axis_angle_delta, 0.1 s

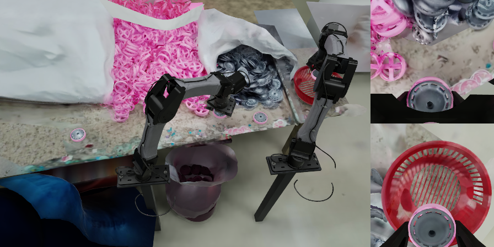R 366 -504 141, 17 -28 -94, -83 -55 1, 64. L 236 -34 84, 28 -11 -95, -45 -89 -3, 64. Camera -520 193 1064, 58 -6 -81, -9 -100 0

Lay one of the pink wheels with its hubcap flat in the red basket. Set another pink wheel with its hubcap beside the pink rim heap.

right position: 0.9 -3.0 0.9; rotation: 0.37 0.05 -0.93 1.3; gripper: 5.3
left position: 0.6 -2.2 -1.0; rotation: -0.50 -0.33 -0.80 2.6; gripper: 5.3
